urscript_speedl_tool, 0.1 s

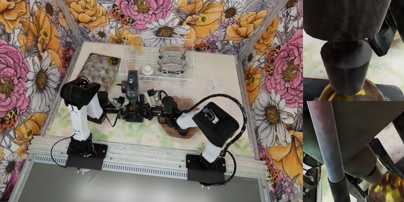R -54 787 361, -94 23 24, 33 60 73, 23. L -81 849 387, 98 16 6, 7 -5 -100, 57. Camera 895, 2 89 46, 100 -2 0

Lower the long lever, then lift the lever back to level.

speedl(in_tool([0.024, -0.028, -0.014, -0.06, -0.03, 0.09]), a=5) # right
rq_move(194) # right
speedl(in_tool([0.000, 0.000, 0.000, 0.00, 0.00, 0.00]), a=5) # left
rq_move(107) # left
